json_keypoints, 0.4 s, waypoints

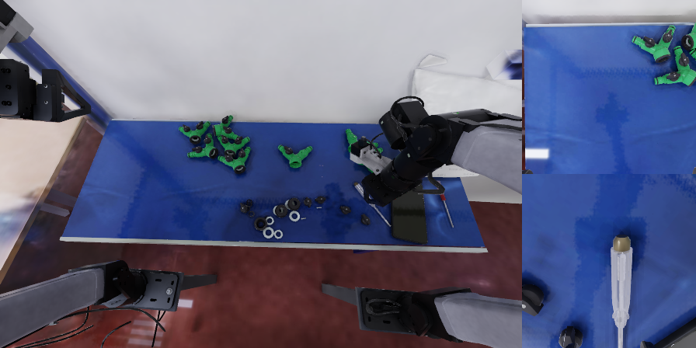R 247 -251 56, -2 -1 -100, 53 -85 -1, 37. L 275 357 303, 48 1 -88, 1 -100 -1, 92. Camera 58 -4 548, 42 6 -90, 7 -100 -4
{"right": {"points": [249.6, -250.9, 175.8, 232.0, -227.2, 56.0, 262.6, -275.7, 55.6]}, "left": {"points": [217.4, 355.5, 408.7, 275.6, 301.1, 303.0, 274.0, 413.0, 303.7]}}

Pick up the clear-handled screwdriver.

{"right": {"points": [259.6, -255.5, 182.4, 242.4, -231.4, 62.6, 274.3, -280.0, 62.3]}, "left": {"points": [217.3, 355.5, 408.9, 275.6, 301.0, 303.2, 274.0, 413.0, 303.9]}}
